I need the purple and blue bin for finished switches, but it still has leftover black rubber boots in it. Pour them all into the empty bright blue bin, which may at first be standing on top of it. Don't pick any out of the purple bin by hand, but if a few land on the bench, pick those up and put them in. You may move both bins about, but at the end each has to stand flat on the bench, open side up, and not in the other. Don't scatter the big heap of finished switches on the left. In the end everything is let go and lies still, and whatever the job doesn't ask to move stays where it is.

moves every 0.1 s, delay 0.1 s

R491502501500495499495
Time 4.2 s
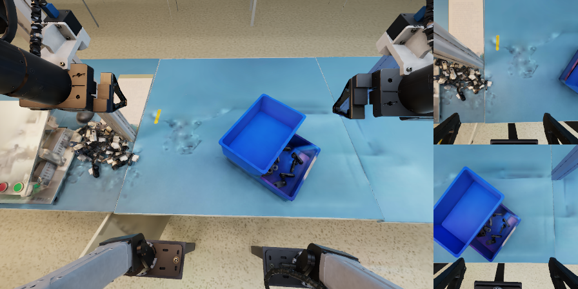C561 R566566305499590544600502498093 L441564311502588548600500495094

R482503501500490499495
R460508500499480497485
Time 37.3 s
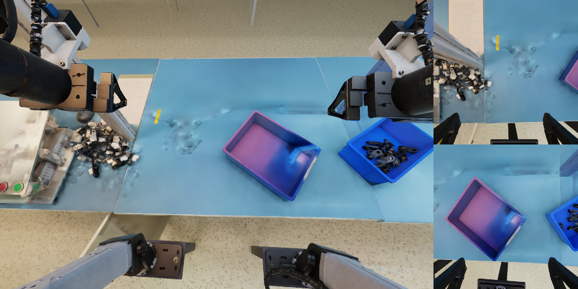C561 R565569306495591542600506499092 L441564311502588548600500495093

R505490498503501496500
R504492498503501497500
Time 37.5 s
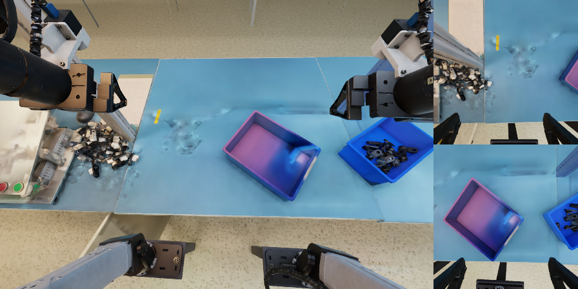C561 R565567306497590543600504498092 L441564311502588548600500495093

R502497499
hold
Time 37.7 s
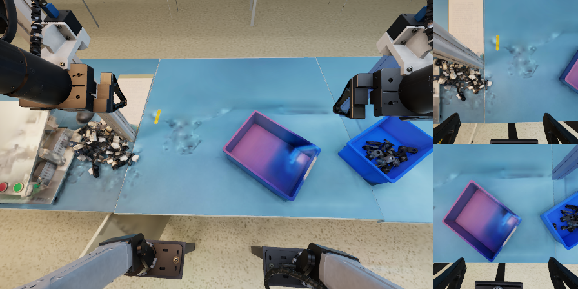C561 R566566305499590545600502497092 L441564311502588548600500495093

R501502501
R500502502
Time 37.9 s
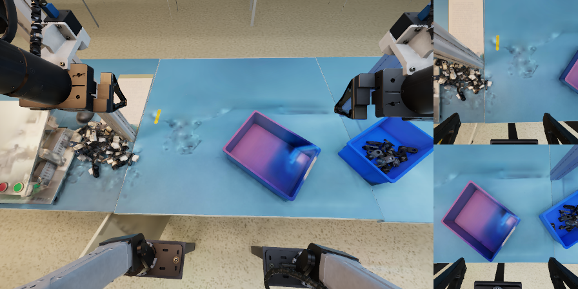C561 R566566305500589545600502497092 L441564311502588548600500495093

R500502502
R500502502
R500502501
R500502501
R500502501
R500502501
R500502501
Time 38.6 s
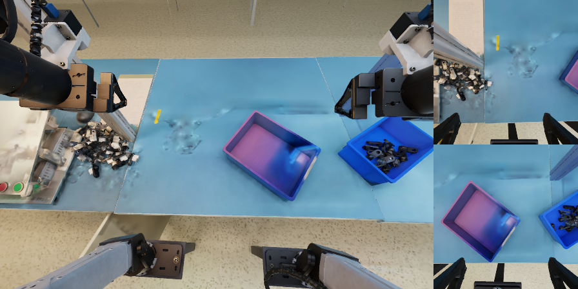C561 R566565305500589545600502497092 L441564311502588548600500495093

hold
hold
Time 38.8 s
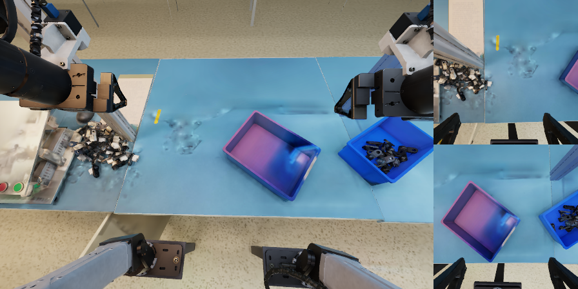C561 R566566305500589545600502497092 L441564311502588548600500495093

hold
hold
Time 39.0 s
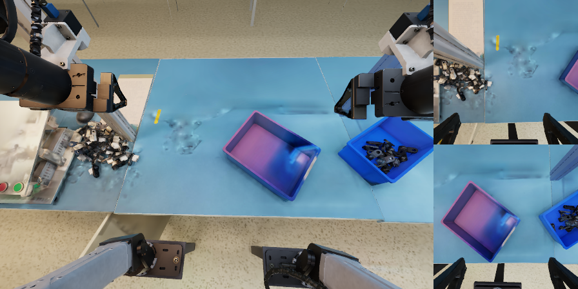C561 R566566305500589545600502497092 L441564311502588548600500495093

hold
hold
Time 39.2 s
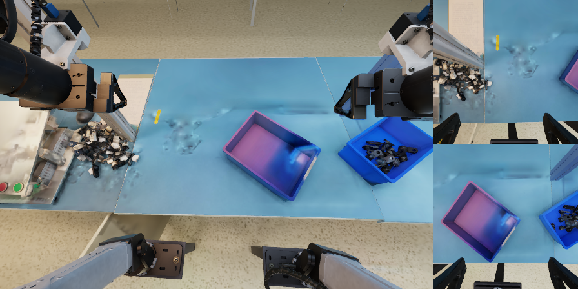C561 R566566305500589545600502497092 L441564311502588548600500495093

hold
hold
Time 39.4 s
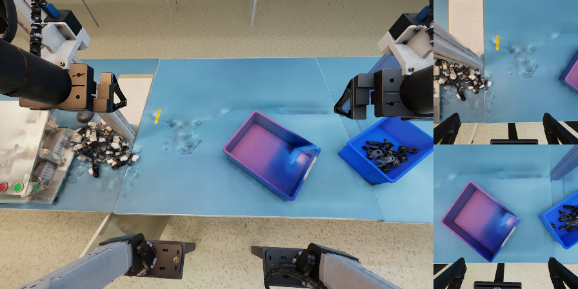C561 R566566305500589545600502497092 L441564311502588548600500495093

hold
hold
